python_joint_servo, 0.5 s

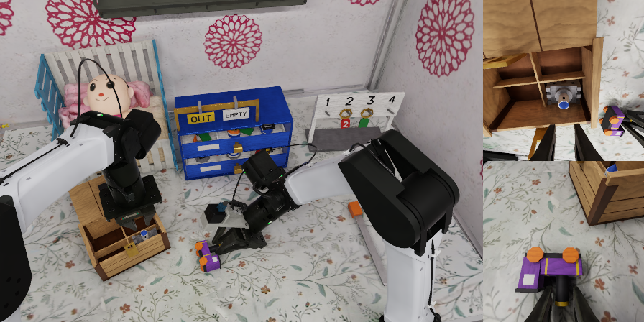R joints 28 111 56 -14 -48 -62, 272 -21 25, -13 77 -62, 99 17 0, 23. L joints -28 110 91 -72 1 -43, 309 130 102, -2 0 -100, 25 -97 -1, 21. Camera -119 2 745, 65 -12 -76, -18 -98 0
right.servo_j([0.485, 1.942, 0.985, -0.247, -0.836, -1.084])
right.gripper.move(0.023)
left.servo_j([-0.491, 1.923, 1.580, -1.258, 0.023, -0.758])
left.gripper.move(0.021)

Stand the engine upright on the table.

right.servo_j([0.494, 1.950, 0.985, -0.242, -0.810, -1.077])
